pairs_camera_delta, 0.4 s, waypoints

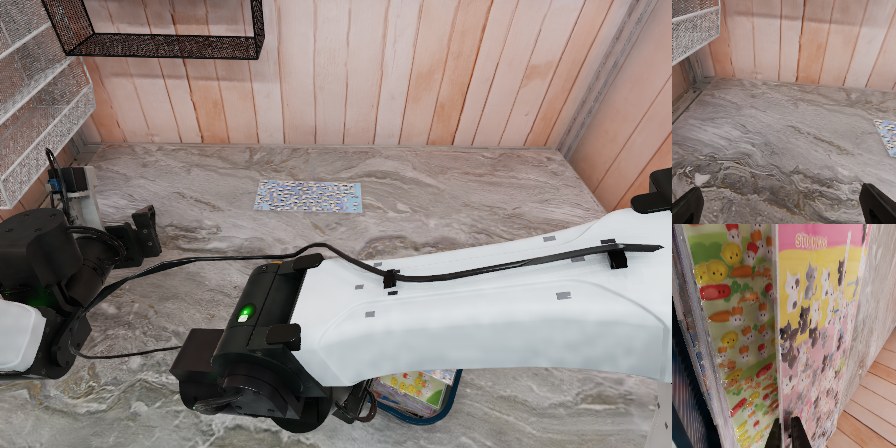R 34 142 461, 33 11 94, 35 -94 -1, 5. L -323 -12 579, -12 -55 83, 99 -10 7, 91. Camera 534, 4 -71 -70

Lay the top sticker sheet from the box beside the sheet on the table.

R: position x=+6 y=-24 z=-14 rotation rx=+2.8 ry=-0.3 rz=-0.4 grip=-5 | L: position x=+0 y=+0 z=+0
